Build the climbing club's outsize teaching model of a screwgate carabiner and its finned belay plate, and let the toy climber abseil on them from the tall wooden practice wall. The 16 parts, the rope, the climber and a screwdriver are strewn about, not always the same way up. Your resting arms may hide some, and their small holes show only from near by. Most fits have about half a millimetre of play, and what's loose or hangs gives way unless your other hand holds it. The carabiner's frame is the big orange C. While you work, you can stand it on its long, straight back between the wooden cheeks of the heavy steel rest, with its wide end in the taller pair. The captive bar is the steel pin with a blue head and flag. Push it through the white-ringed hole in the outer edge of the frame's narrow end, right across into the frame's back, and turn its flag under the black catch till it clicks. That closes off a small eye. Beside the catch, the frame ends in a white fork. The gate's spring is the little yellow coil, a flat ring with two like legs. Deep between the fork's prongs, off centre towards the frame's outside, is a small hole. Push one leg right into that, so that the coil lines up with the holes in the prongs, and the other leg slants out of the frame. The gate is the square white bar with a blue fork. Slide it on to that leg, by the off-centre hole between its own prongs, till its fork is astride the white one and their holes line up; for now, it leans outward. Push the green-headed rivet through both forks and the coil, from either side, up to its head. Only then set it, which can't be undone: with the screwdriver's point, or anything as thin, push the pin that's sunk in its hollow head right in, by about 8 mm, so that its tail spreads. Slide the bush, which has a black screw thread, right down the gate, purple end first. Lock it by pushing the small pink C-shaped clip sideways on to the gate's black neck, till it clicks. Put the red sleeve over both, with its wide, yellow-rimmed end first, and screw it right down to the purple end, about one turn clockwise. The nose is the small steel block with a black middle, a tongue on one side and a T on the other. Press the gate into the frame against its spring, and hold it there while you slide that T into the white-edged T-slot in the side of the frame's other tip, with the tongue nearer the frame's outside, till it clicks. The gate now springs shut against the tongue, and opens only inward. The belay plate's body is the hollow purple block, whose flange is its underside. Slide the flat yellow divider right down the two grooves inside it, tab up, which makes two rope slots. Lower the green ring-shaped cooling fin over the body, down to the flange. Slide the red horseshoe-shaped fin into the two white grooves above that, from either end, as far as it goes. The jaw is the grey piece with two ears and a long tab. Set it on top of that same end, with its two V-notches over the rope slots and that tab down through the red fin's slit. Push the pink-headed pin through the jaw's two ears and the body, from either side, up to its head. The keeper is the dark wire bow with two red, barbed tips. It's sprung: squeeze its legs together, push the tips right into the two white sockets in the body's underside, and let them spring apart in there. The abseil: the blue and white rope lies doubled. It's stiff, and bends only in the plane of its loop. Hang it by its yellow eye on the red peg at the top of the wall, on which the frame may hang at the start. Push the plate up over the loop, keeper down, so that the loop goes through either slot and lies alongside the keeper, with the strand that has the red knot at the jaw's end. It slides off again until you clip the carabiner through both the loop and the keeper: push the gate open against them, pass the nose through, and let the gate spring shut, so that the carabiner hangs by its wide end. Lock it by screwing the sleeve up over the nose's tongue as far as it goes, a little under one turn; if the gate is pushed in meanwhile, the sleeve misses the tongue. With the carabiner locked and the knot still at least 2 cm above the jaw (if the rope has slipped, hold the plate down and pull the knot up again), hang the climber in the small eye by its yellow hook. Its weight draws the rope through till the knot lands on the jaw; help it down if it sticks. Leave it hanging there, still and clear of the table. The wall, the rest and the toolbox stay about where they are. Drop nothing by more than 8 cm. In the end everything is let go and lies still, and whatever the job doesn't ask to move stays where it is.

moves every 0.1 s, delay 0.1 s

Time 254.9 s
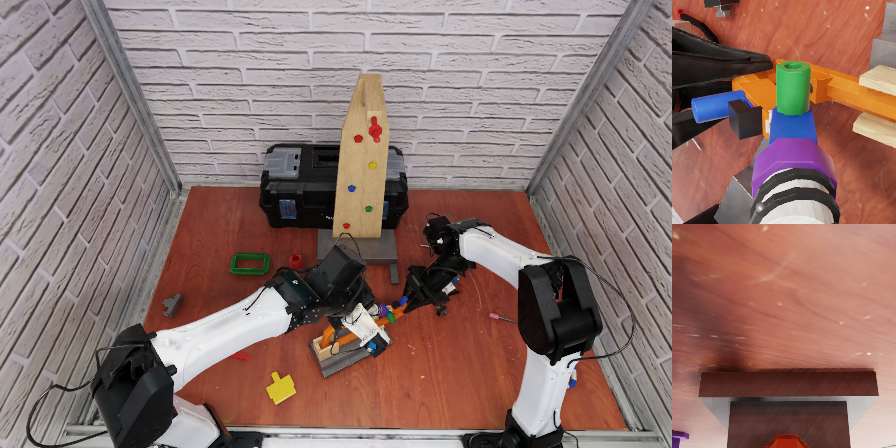C551 R541705353446580473544500410016 L519682345556576534433565465020

L506503485496505498500
L506503485496505498500
L506503486496505498500
L505503486495505499500
L505503486495505499500
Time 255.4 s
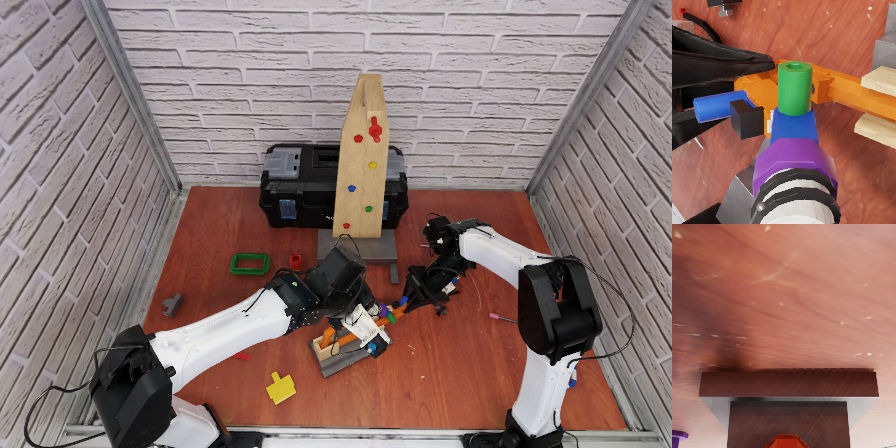C551 R541705353446580473545500411016 L519682345556575535434566465020

L505503486495505499500
L504503488496505499500
L503503490496505499500
L502503491496505499500
L501503493496505499500
L500503494496505499500
L499503496496505499500
L499503497496505499500
L498503499496505500500
L497503500497504500500
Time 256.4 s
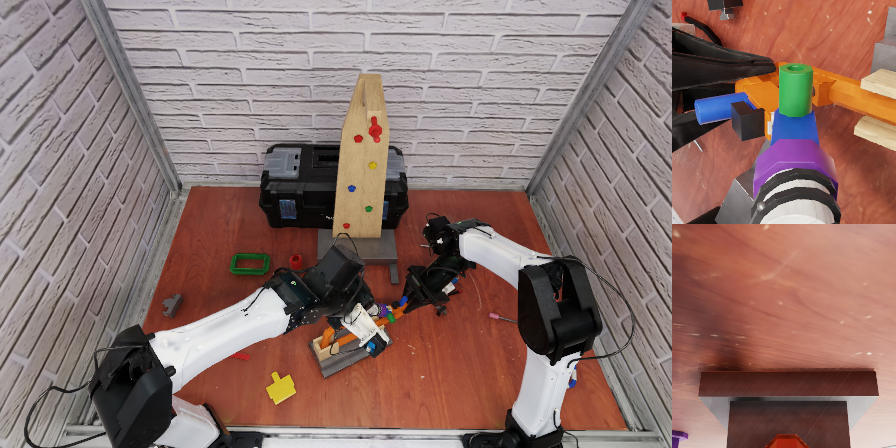C551 R541705353446580473545500410016 L519682345557575533434566465020

L497503502497504500500
L496503503498503501500
L496503505498503501500
L495504506
L500500500500500500500
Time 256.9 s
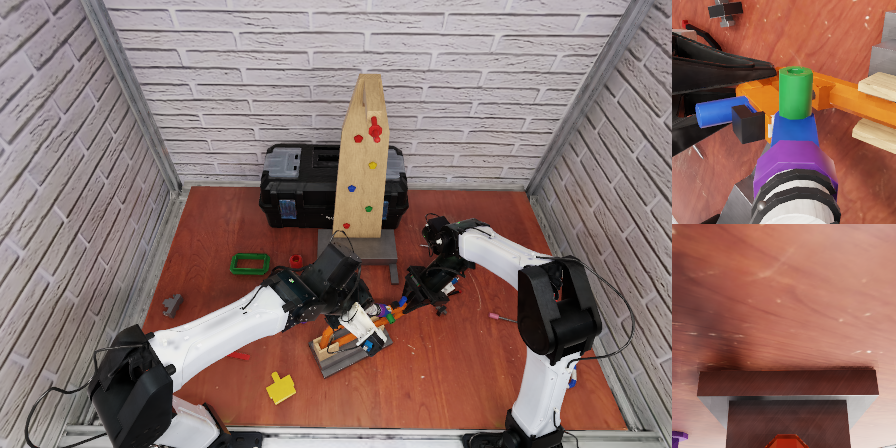C551 R541705353447580473544499410016 L518682345559575531434567465020

hold
hold
hold
hold
hold
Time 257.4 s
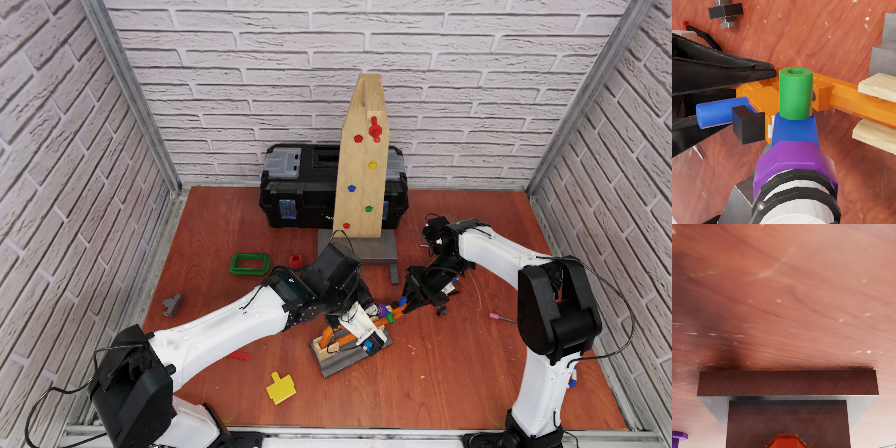C551 R541705353447580473544499410016 L518682345559575531434567465020

L498501502499501500500
L497502503
L496503505
L495504506499501501500
L494504507
L500500500500500500500
L500500500
L499500502
L499500502
L497501503
L496502504
L495503506500500501500
L494503507
L493504508500500502500
L492505509
L493505508
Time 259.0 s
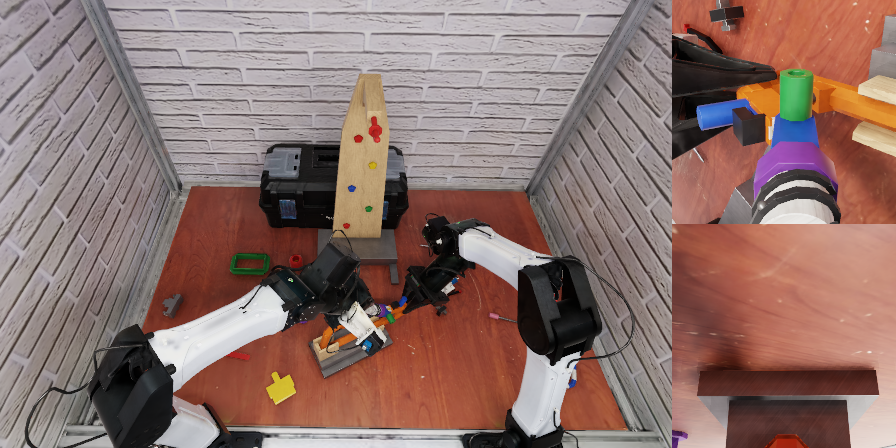C551 R541705353447580473545500410016 L518682345560574530434567465020

L494506508
L494506507
L494506507
L495506506
L495506505
L496506504
L496506503
L496505502
L497505500
L498505499
L499505497
L499505496
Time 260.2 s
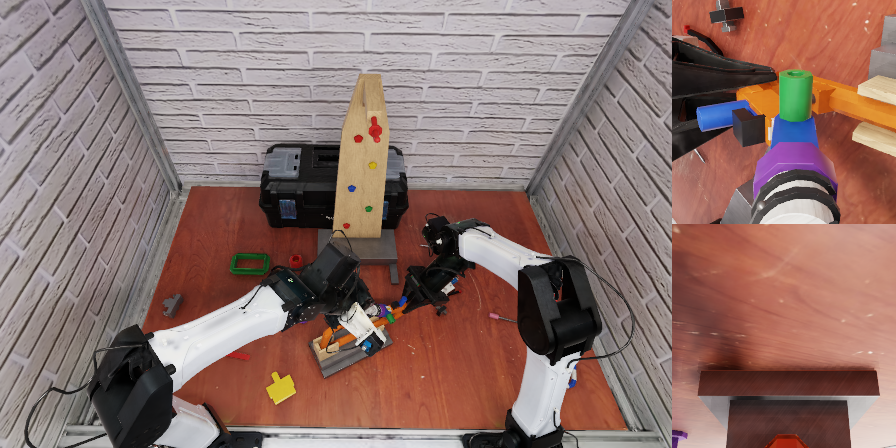C551 R541705353447580473545500411016 L518682345560574530434567466020

L500505494
L501505493
L502505491497501501500
L503505490497502501500
L503505488497502501500
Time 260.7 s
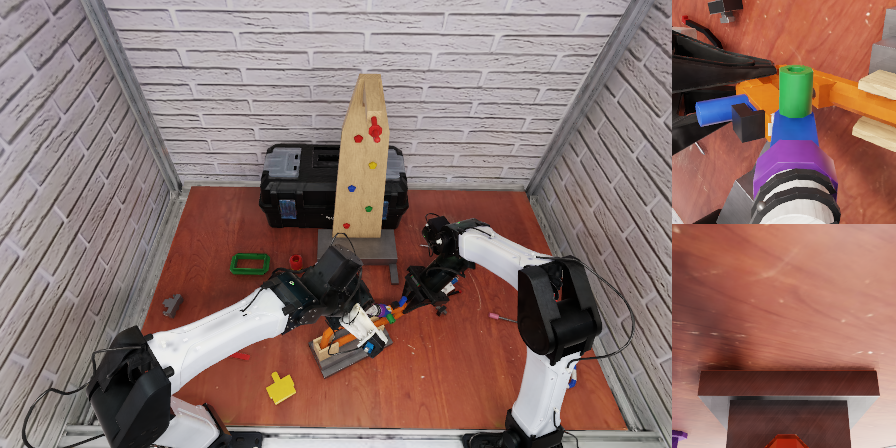C551 R541705353447580473545500411016 L518682345558575533434567465020

L503505488497503501500
L503505488496503500500
L503505489496504500500
L503505488496504500500
L503505488496504500500
L503505488496504500500
L503505489496504500500
L503505489496504500500
L502505490496504500500
L502505492496504500500
L501505493496504500500
L500505495496504500500
L499505496496504500500
L498505498496504500500
L498505499496504500500
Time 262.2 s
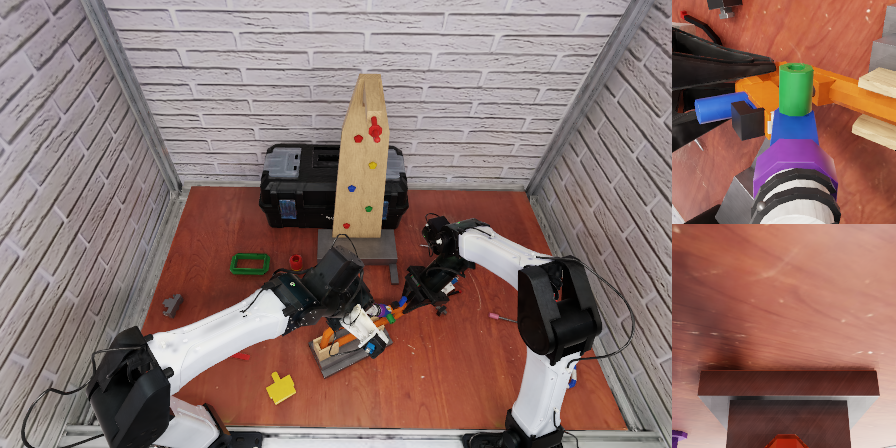C551 R541705353447580473545500411016 L518682345557575534434566465020

L500500500500500500500
hold
hold
hold
hold
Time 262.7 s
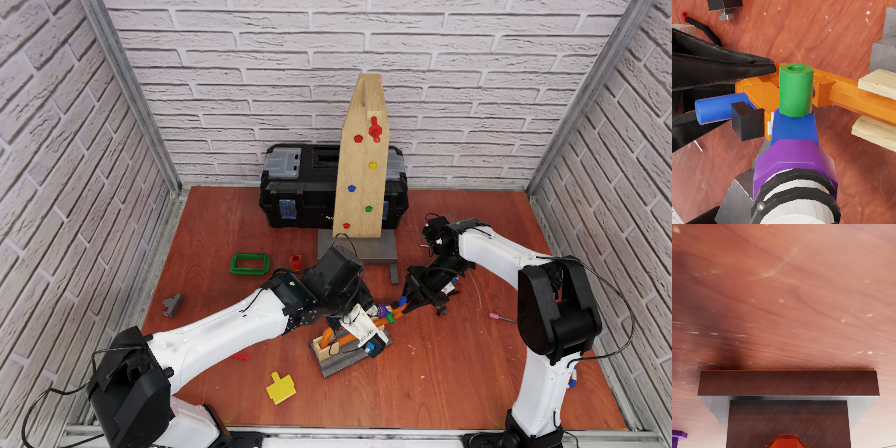C551 R541705353447580473545500411016 L518682345558575534434567465020

hold
L499501502499501500500
L498502503
L497502503498502500500
L496503504498502500500
L496503505498503500500
L500500500500500500500
L500500500
hold
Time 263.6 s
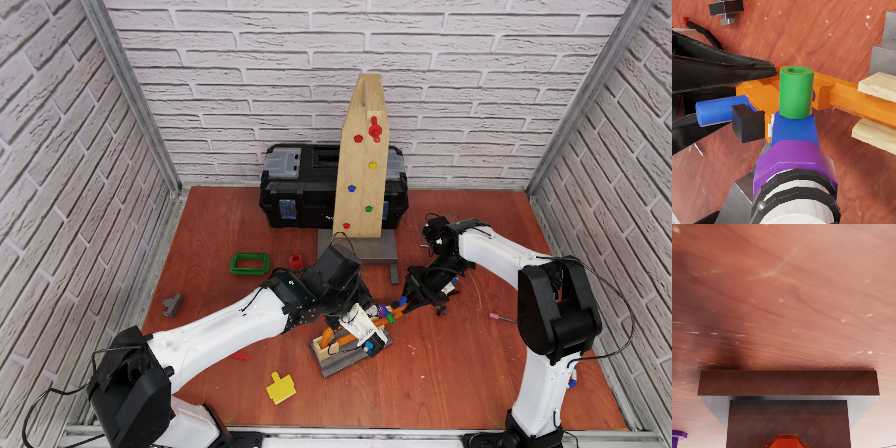C551 R541705353447580473545500411016 L518682345558574532435567465020

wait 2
L498501502500500500500
L497501503499501500500
L497502504
L496503505
L495503506499502501500
L495504507499503501500
L500500500500500500500
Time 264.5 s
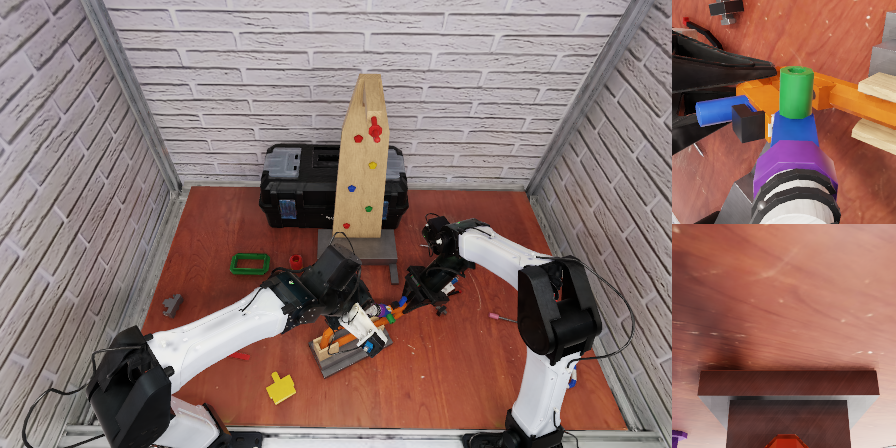C551 R541705353447580473545500411016 L518682345559574532435567465020

hold
L499500502
L498500502
L498500502
L498500503500501501500
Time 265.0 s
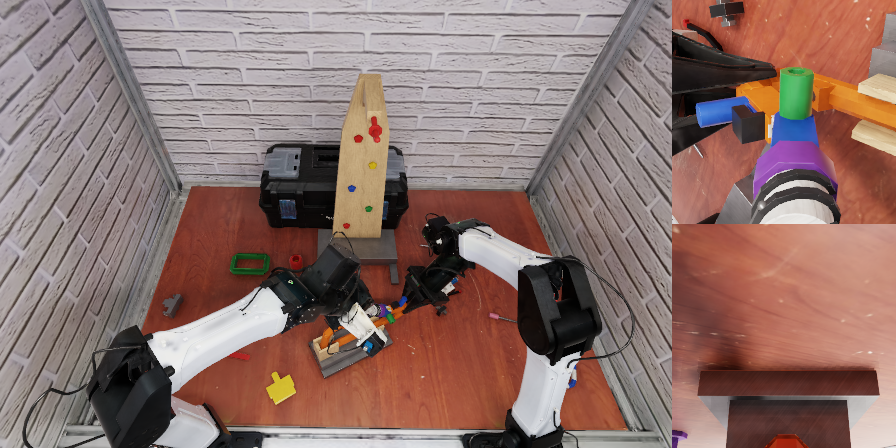C551 R541705353447580473545500411016 L518682345559574531435567464020

L497500504
L496501505500502502500
L496501506499503503500
L495501507499502503500
L495500507499502502500
L494500508
L494500510
